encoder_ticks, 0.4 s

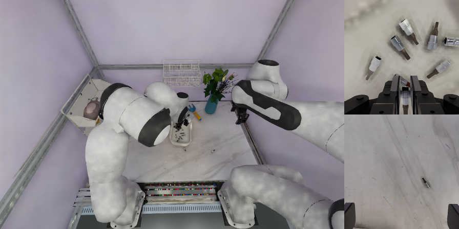R joints 1 -40 -1 -153 -1 113 46, 335 -308 319, 1 0 -100, -100 1 -1, 85. L joints -62 22 25 -130 -17 147 55, 430 -4 67, -2 2 -100, -82 57 3, 10. Camera -117 53 893, 63 -1 -77, -1 -100 0
2057,1590,2036,309,2036,3335,2571,85,1342,2298,2334,572,1859,3723,2679,10

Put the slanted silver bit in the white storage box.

2057,1590,2036,309,2036,3335,2571,85,1387,2376,2300,627,1811,3751,2725,0
